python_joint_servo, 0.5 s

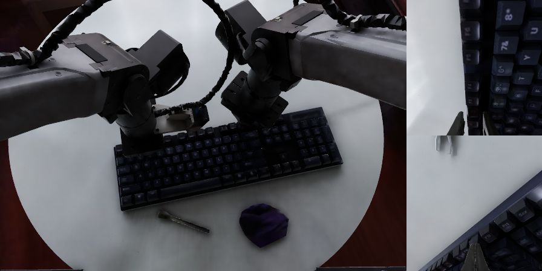R joints 34 113 81 -53 -4 72, 311 -86 46, 4 10 -99, -61 -79 -10, 2. L joints -40 107 72 -52 -3 39, 268 99 45, 7 1 -100, -98 -20 -7, 23. Camera 65 -1 555, 38 -1 -92, -1 -100 1
right.servo_j([0.597, 1.975, 1.410, -0.922, -0.062, 1.257])
right.gripper.move(0.002)
left.servo_j([-0.693, 1.859, 1.248, -0.915, -0.047, 0.681])
left.gripper.move(0.023)

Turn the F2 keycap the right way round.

right.servo_j([0.607, 2.008, 1.385, -0.924, -0.054, 1.259])
left.servo_j([-0.688, 1.883, 1.247, -0.913, -0.047, 0.683])
